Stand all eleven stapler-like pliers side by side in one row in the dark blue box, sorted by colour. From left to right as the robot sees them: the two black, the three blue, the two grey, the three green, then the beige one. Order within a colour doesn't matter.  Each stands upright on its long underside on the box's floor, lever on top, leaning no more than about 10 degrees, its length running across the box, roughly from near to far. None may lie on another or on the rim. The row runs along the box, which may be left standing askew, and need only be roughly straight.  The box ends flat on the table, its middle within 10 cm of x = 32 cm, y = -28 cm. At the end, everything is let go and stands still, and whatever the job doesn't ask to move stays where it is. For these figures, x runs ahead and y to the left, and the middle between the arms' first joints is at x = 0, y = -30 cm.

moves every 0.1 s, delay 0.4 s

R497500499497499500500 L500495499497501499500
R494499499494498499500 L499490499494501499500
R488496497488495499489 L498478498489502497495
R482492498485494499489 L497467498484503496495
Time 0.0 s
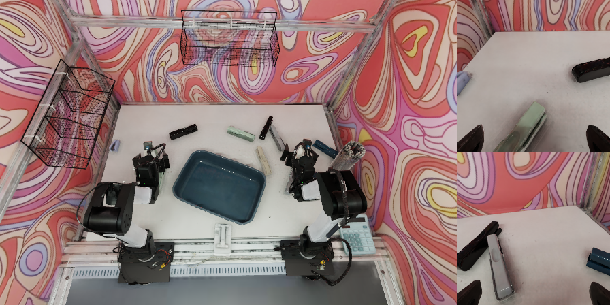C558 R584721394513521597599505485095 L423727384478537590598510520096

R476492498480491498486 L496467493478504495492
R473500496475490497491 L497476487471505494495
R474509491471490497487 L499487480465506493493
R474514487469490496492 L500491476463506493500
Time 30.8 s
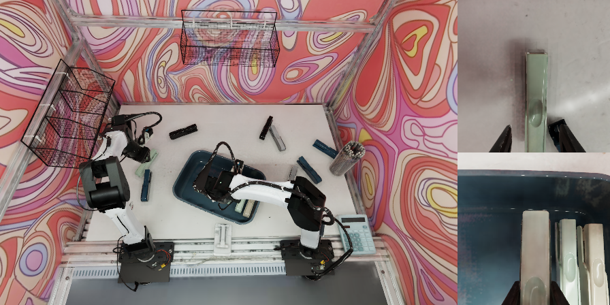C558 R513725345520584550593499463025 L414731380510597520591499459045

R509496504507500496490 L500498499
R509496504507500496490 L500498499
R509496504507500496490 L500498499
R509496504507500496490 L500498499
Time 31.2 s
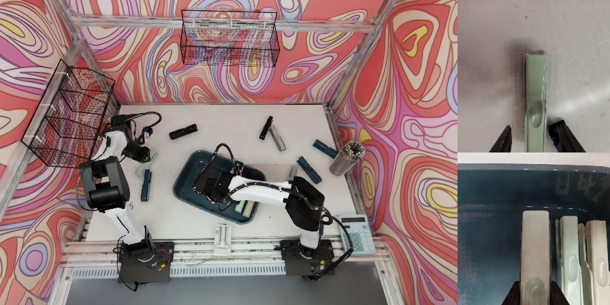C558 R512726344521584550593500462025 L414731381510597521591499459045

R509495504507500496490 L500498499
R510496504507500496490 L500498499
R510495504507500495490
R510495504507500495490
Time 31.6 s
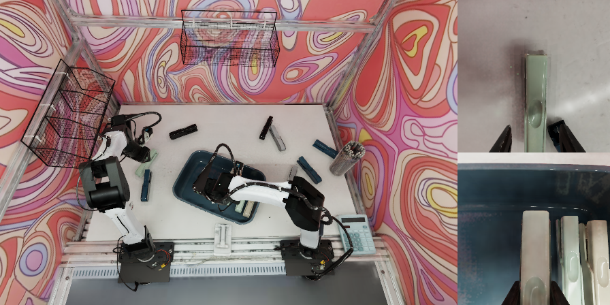C558 R512727344520584550593500462025 L414731381511597521591499459045

R510495504507500496490
R509495504507500496490
R509495503507500496490
R509494503507500496490
R509494504507500495490
R510495504507500495490
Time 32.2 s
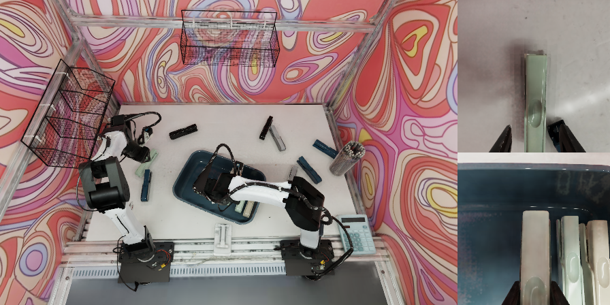C558 R512727344520584550593500462025 L414731381511597521591499459045

R509500503507500496490
R508507502507500496490
R508515501506500496490 L499506499
R506519501507501496490 L499512499
R506524503507501496490 L500521499
R505526504507501497490 L500526500500501500500
R506522504507500497490 L500528502
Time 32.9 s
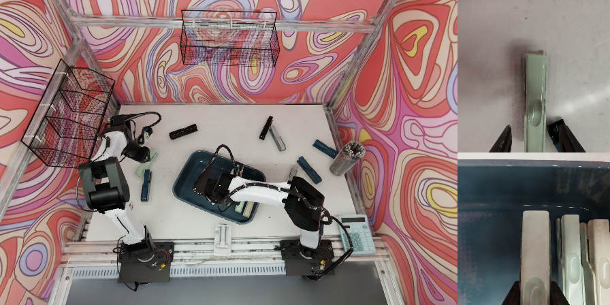C558 R513729344520584550593500463025 L414731380511597522591499459045

R506516505507500498490 L499529504
R509507503508500499490 L499529506
R513502502508500498490 L500529505
R518499499507500498490 L500522504
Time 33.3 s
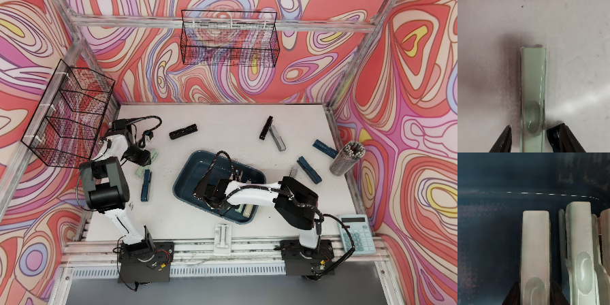C558 R513738343523584549593497462025 L415736379511597521591499459045

R520498496505500498490 L500515502
R519500495503501498490 L500511502499501500464
R516502496 L501511500498501500464
R513502496 L501511499497501500480
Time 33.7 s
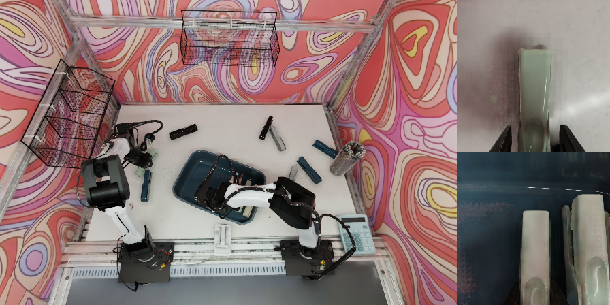C558 R513742344522582552593499463025 L414742379511597522591499459045

R513502496 L501511499497501500485
R513501495501501498514 L501503499497501500485
R513501495501501498508 L501494499497501500485
R512501496501501498505 L501479499
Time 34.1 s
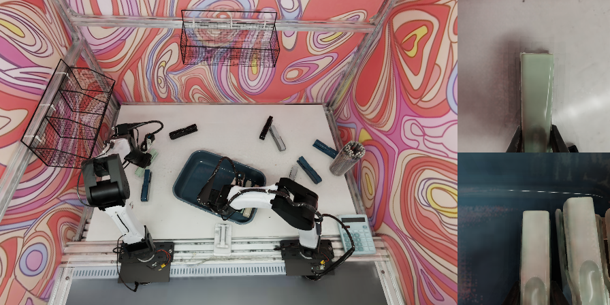C558 R516742344522581555593500463025 L414742380510597524591500459025

R511498498502500498500 L501465500
R510496499502500498500 L501459501
R510496499502500497500 L502454499
R510496499502500498500 L504453496
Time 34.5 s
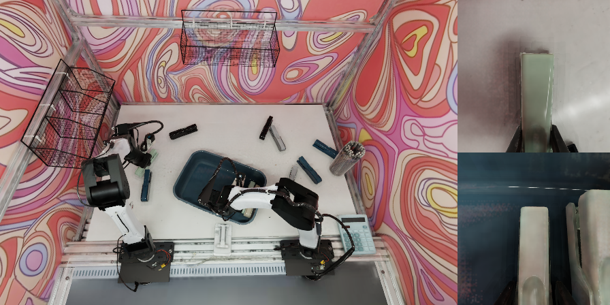C558 R516744343522582553593500462034 L414742380511597522591499459025

R510496499502500498500 L505453494497500500490
R510490499502500498500 L516458490
R510483498502500498500 L526463485497499499490
R510478498502500498500 L532469482496499499490
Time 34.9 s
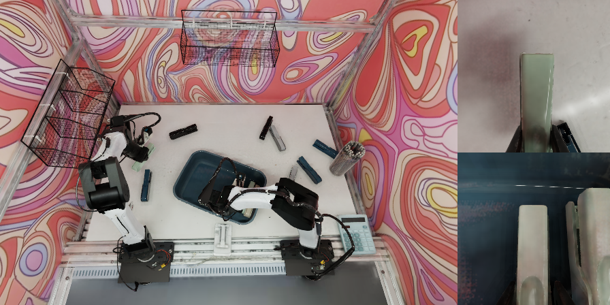C558 R516744343522582553593500462032 L414730381510597524591500459025

R510469499503500497500 L538479482497499500490
R509461500504500498500 L539487483498498501490
R508456501504500498500 L541494482498497501490
R514456508503498498500 L541499480497496501490
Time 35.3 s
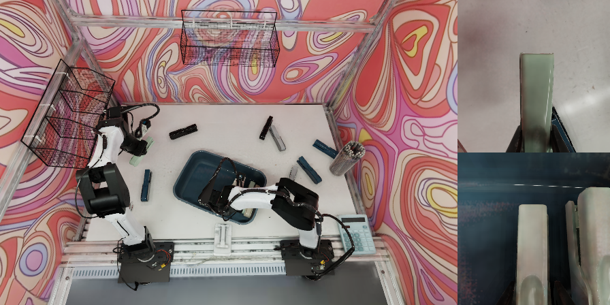C558 R516743343522582553593500462032 L418717380511597524591500459025

R520458515502495497500 L540501482497496502490
R525460519501493497500 L539502483498495502490
R529463526500491497507 L539501484499495502490
R529467529499488497507 L537501485500495502490
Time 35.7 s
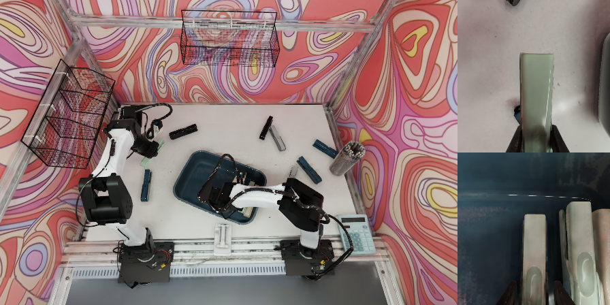C558 R516736343521582552593500463032 L431712375512597523590499457025

R530471532498485496505 L537499487501494502490
R523480522499487496500 L525500493501494502490
R521487522499486497500 L525500493501494502490
R522492525499485497500 L528500493501495502490
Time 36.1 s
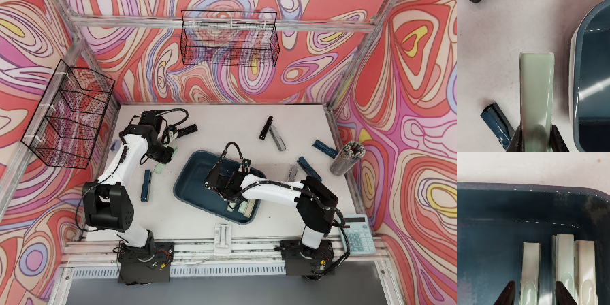C558 R521726349518584552594500466036 L446713368512597520590498457025

R526493532499485498500 L534500490501495502490
R522491526501488499500 L528500492502497502490
R518491526501486500500 L526501493502495502490
R518492527500485500500 L527502492502495502490
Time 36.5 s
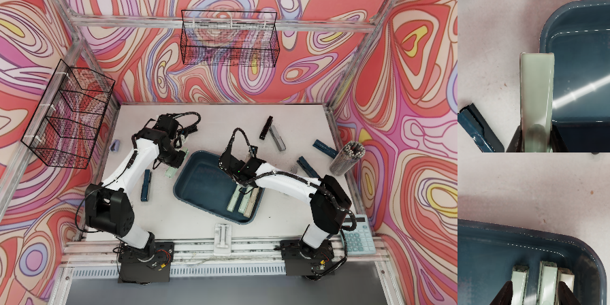C558 R528721358514586549597497476039 L456712364512597520591498458025

R522492533500484500500 L533503490502495502490
R519492527502488500500 L528503493502496502490
R514491528502487500505 L527507494501495502490
R513491532502485500505 L529510495501495503490
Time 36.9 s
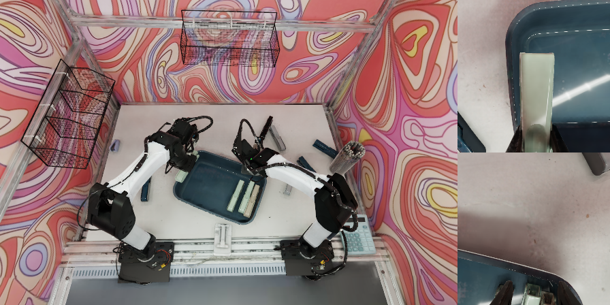C558 R536722367510588546599496486039 L467713360512597520591498458025

R517492539501485500500 L535514494501495503490
R516493532502489500500 L530512496501497503490
R514496530501488500500 L529512498502496502490
R514498531501487500500 L531512499503495502490
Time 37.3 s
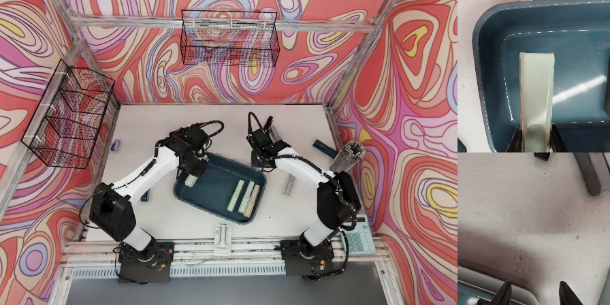C558 R543722376505590542600497496043 L477713356512597521591497459025

R518499537500486500500 L537514497504495502490
R517499529501490499500 L532512499503497502490
R516501528501490499500 L530512500504496501490
R516503528501489499500 L530512501504496501490
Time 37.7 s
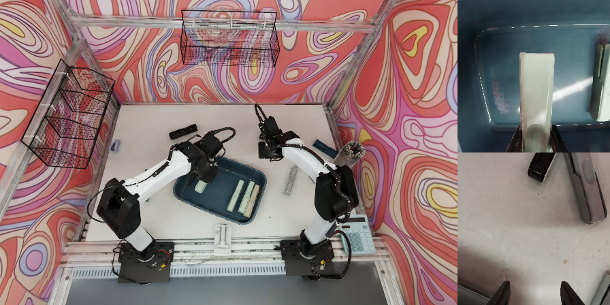C558 R549722386499592540600499505044 L486717352511598519591498459025

R519506534500489499500 L534515499504496501490
R518505525500492498500 L529512499503497502490
R516505522500492498500 L522509501504497502490
R513504518500492499500 L515506504504497501490
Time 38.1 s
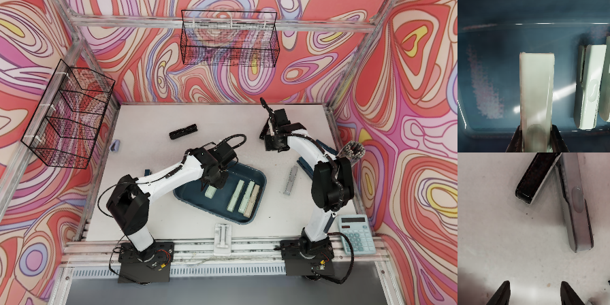C558 R555724396495593538599500513044 L495721348510598519592498460025

R511504520500492499500 L513505505504497501490
R513506517500494499500 L513506504503498502490
R512505513500495498500 L512507504503498503490
R508502508500496498500 L510506504503499503490
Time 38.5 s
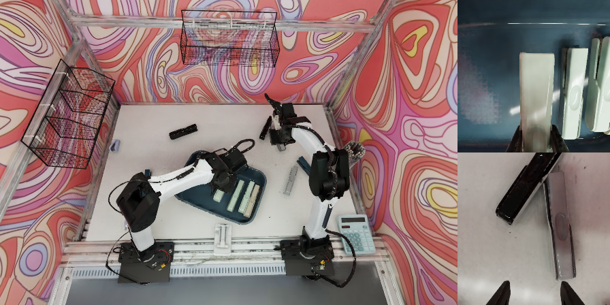C558 R561727405492593536598500520044 L503724346510598519592498461025

R505500507500497499500 L507504504503499502490
R505500507 L506503505504499502490
R506501507500498499500 L505503505504499502490
R507502506 L505503505503499503490
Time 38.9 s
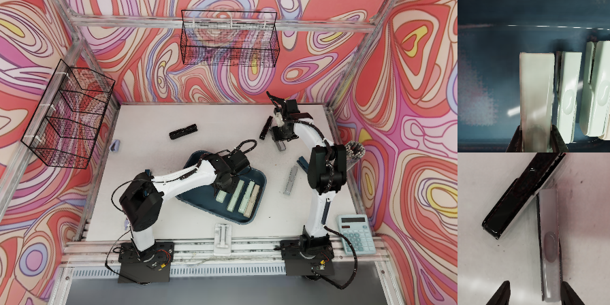C558 R565730411490593534597501525044 L505725346510597520592498462025

R507502506 L504503505503499503490
R507501506500498498500 L504503504503499503490
R505499504 L503503504503499503490
R504498502 L503503504503499503490
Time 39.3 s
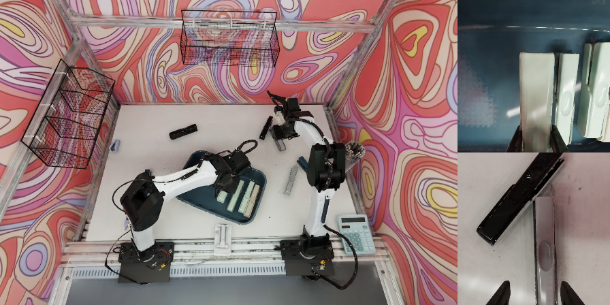C558 R566731413489593534596501527044 L506726346511597520593498462025

R502498500 L504504504503500503490
R502498500 L503504504503500503490
R502498500 L504503504503500503490
R502498500 L503504504503500503490
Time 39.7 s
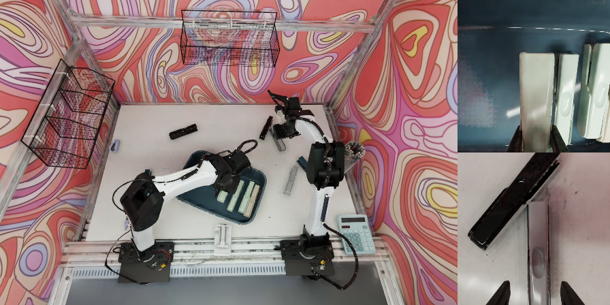C558 R567731415489594533596501529044 L506725346511597520593498462025

R502498500 L504504504503500503490
R502498500 L504503504503500503490
R502498500 L504503504503500503490
R502498500 L503504504503500503490
R502498500 L503504504503500503490
R502498500 L503504504503500503490
R502498500 L503504504503500503490
R502499500 L503512504503499503490
R502499500 L504520503502499503490
R502498500 L503530502
R501498500 L500538500
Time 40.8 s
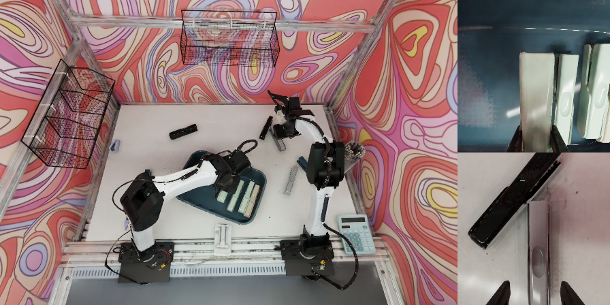C558 R567731415489594533596501529044 L506725346511597521593498462025

L499537499
L501532501
L506521501
L510515499
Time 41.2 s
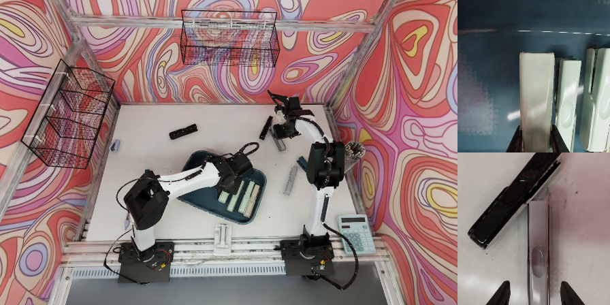C558 R567731415489594533596501530044 L507731347509597522593500462025

R500504503 L512511496
R500509505 L513509494
R498518509 L510509496
R497527512 L508508499
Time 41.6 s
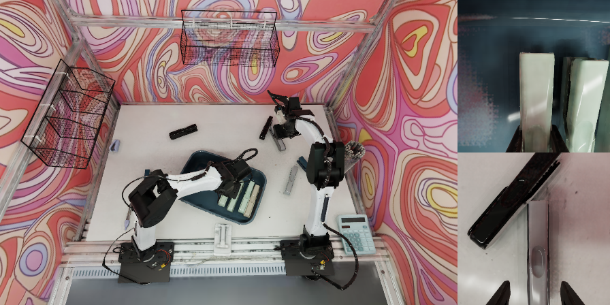C558 R567731415489594533596501529044 L507739346509597522593500463025

R497531513 L504506501
R497530511 L502506501
R498524510 L501505501500499501514
R498522508 L501505500500499501508
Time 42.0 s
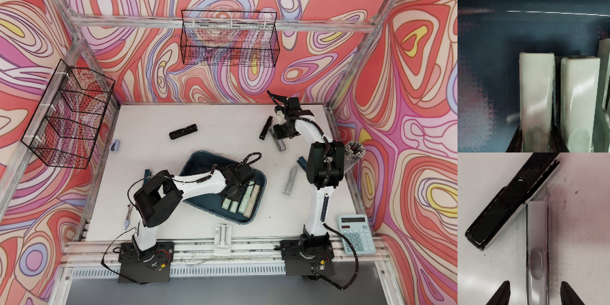C558 R567733416489594533596500529044 L510741344509597522593500462025

R499519504 L500505500500499501506
R499517501 L500505500
R499513500500500500465 L500505500
R498511500500500500465 L499505499
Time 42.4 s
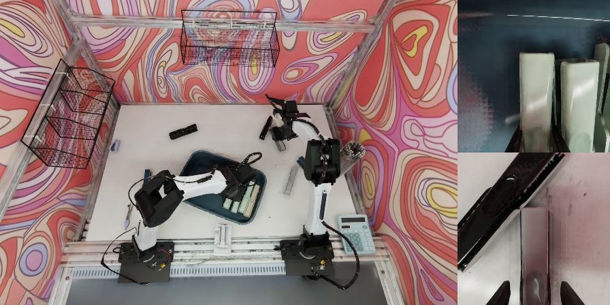C558 R567740418490594533596500529044 L511742345509597523593500463031

R499511500499500500482 L499505499
R499511499499500500485 L499505499
R499511499499500501485 L499505499
R499511499499500501485 L499505499
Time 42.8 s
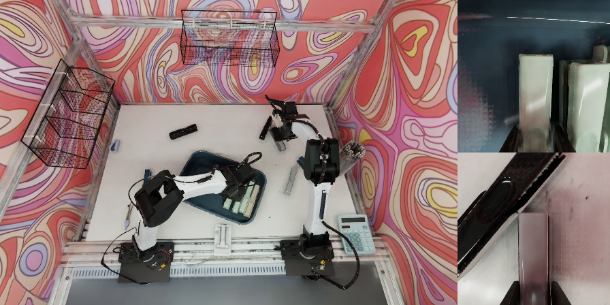C558 R567742419490593534596500529026 L512742345510597523593500463033

R499511499 L499496499
R498511499 L499487499
R498502499 L499471500
R498493499 L499459500
R499479493499502500490 L491460506501502501500
R500466488499504500490 L483465512502504501500
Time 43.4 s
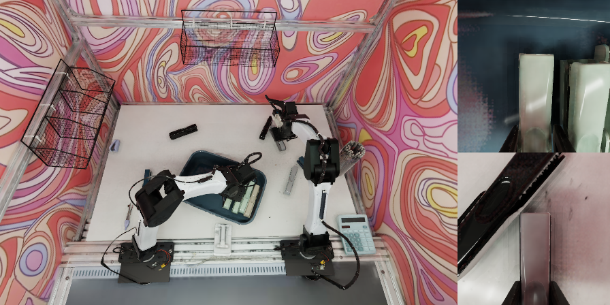C558 R567742419490593534596500529025 L512742345509597523593500463033

R501455485501506500490 L478471516502506501500
R501444481502508501490 L473474525502508501500
R500438480504509501490 L472474531503511500500
R499441476503510501490 L472473533504513499500
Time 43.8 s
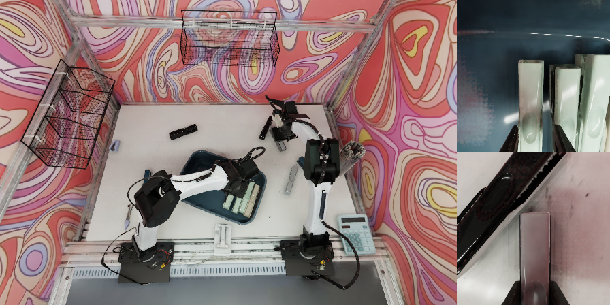C558 R567741418490594532596500529025 L513734346510597523593500462033

R498458479501508500490 L481475524504512498500
R491469473499509500490 L483476524504513497505
R485474468498510500490 L482477526504514497505
R481470463499512500490 L478477532504515497500
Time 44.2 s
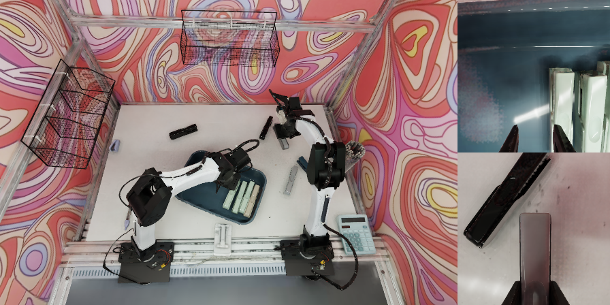C558 R568728414492594534597500523025 L505729354508597524591503458033

R485471471501510501490 L482478527504512496500
R483476473502511501490 L484478526505513496500
R479485471501512500490 L484480527505515496500
R473491466500512500490 L481479534506516495500
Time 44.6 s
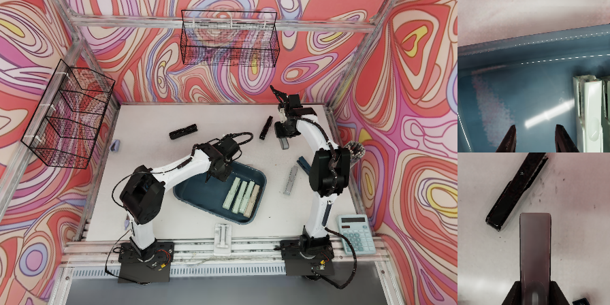C558 R565720407495594534599500516025 L497726362510596525586504450037

R477491473500510500490 L485480530506513495500
R479489474502511500490 L485485529506514496500
R479489475503512500490 L485490529505515497500
R476491470502514500490 L482492534505516496500
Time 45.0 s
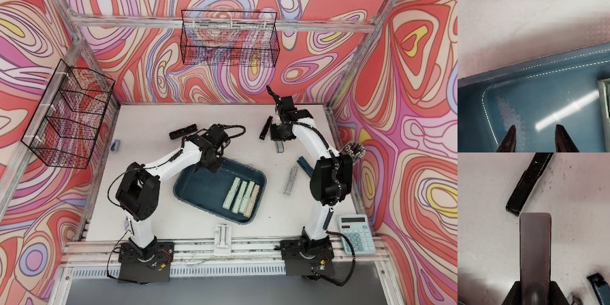C558 R558715399497594534600500508025 L490724371513596525581504442037

R479490476502511500490 L485494530504513497500
R479490476503511500490 L485497529504514497506
R480491474503513500490 L486497530504515497506
R477491469502514500490 L482496535504516496500
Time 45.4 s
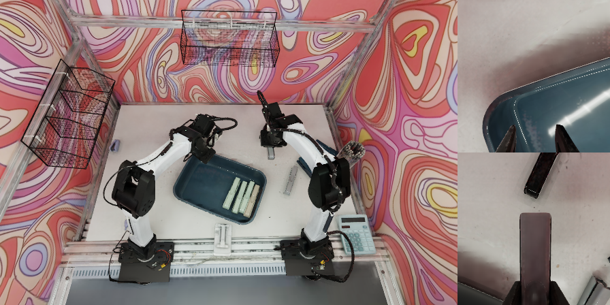C558 R549715391500594533600499502025 L482720380517594528575506435037

R482490475502511500490 L484496528504513497500
R483491475502512500490 L483497527503513497500
R482490475503513499490 L484499526503515497500
R478490471503514499490 L482499532503516497500
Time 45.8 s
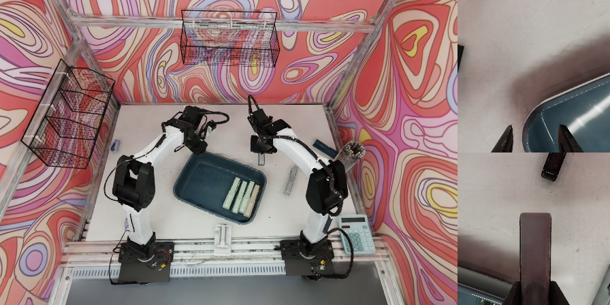C558 R539715383503594533600499495025 L476720390521593529569507428043

R481490477503511500490 L484501523502513497500
R481490479503512500490 L483504522502512497500
R480491479503513499490 L484506522501513497500
R476493476503514498490 L482508529502513496500
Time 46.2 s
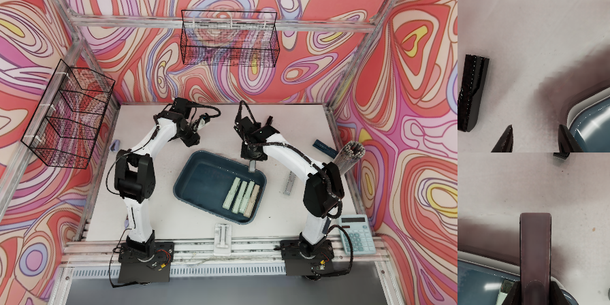C558 R531715375506594533599498488025 L469720400525592531562510422043

R480497479502511498490 L484508522501511497500
R483501479501512498490 L483512518500510497500
R483503478501513497490 L486513518500510497500
R478503476502513497490 L485515524501509496500
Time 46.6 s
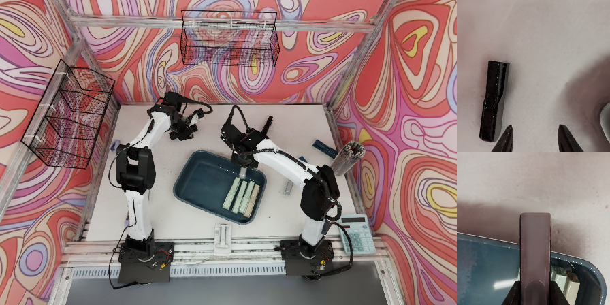C558 R522713367507594534598500480025 L462722410528591531555512417043

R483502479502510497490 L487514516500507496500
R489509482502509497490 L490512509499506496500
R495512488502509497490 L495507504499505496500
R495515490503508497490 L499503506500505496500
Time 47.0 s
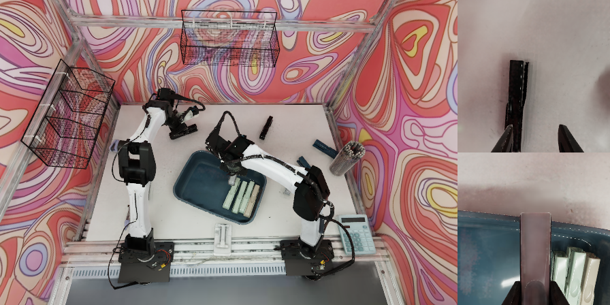C558 R513714360509594533596500473025 L455726418530590531549514414043

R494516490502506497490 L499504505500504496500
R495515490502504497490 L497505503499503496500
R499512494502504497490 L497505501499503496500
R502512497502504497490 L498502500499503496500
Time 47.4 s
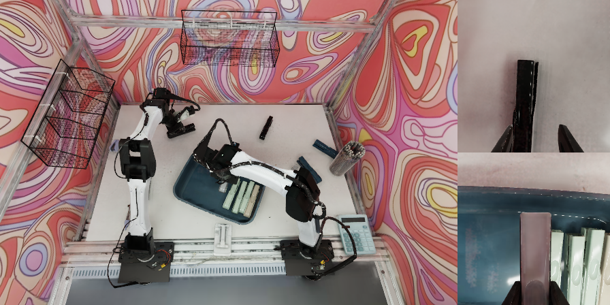C558 R506717354511594532594501467025 L451730422531590530546514412043

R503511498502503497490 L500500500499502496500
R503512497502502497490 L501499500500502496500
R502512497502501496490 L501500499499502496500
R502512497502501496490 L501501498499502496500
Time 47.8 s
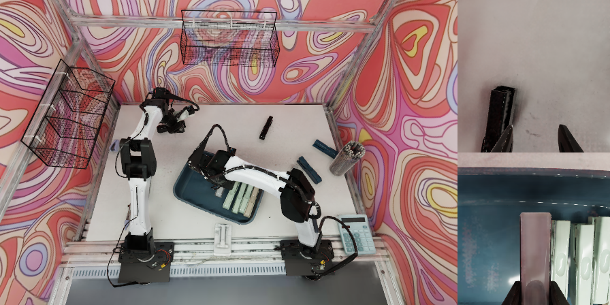C558 R503721351512594532594500465025 L450732424531590530545514412043

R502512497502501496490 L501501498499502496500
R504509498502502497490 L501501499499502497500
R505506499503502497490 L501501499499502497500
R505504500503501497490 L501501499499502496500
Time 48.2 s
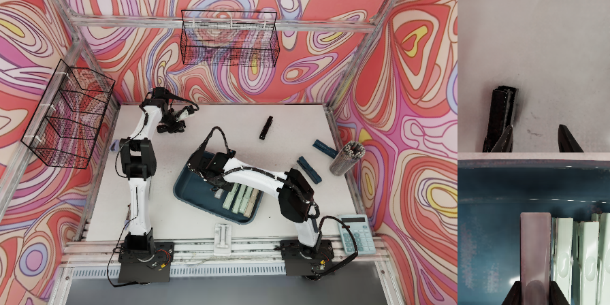C558 R503723350512594532593500464025 L450731424531590530545514412043

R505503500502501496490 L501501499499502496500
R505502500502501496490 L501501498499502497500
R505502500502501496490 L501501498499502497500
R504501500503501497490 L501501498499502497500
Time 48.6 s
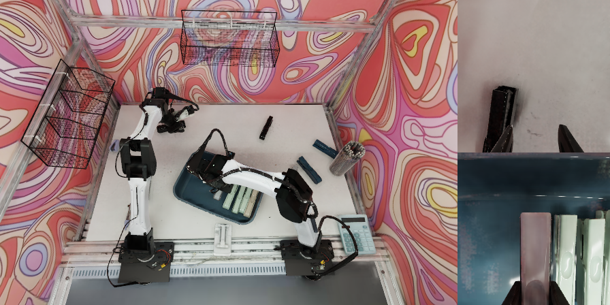C558 R502725349512594532593500463025 L450731424531590530544514412043

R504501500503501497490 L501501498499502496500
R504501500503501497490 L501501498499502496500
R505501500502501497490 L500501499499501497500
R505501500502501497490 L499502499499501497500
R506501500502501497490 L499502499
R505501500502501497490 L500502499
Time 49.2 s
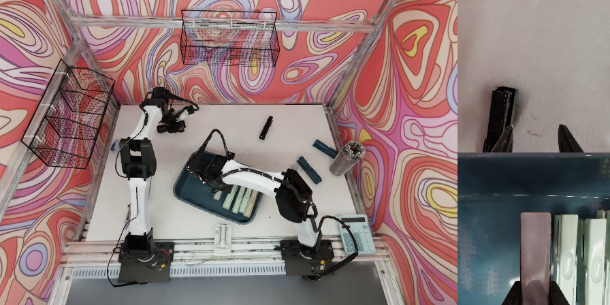C558 R502726349512594532593500463025 L450731424532590530544514411043

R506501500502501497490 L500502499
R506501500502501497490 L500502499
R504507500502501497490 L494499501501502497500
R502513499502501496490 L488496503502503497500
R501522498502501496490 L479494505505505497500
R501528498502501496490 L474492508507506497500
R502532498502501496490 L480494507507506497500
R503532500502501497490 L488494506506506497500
